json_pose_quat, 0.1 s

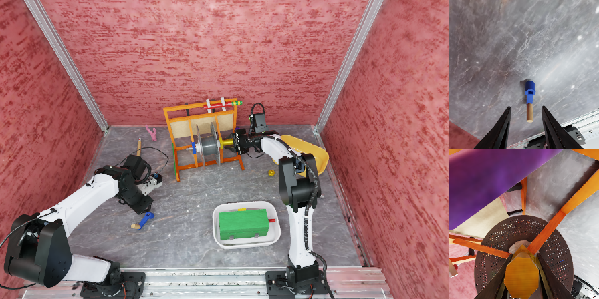R 515 -76 134, 34 77 -54, -71 -16 -68, 34. L 245 239 91, 10 -4 -99, -62 -79 -3, 46. Camera -131 -60 883, 63 -1 -77, -1 -100 0
{"right": {"position": [0.515, -0.076, 0.134], "rotation": [0.477, -0.760, 0.438, 0.050], "gripper": 0.034}, "left": {"position": [0.245, 0.239, 0.091], "rotation": [0.001, 0.944, -0.326, 0.052], "gripper": 0.046}}

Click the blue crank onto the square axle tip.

{"right": {"position": [0.515, -0.077, 0.134]}, "left": {"position": [0.235, 0.238, 0.087], "rotation": [0.011, 0.943, -0.330, 0.027]}}
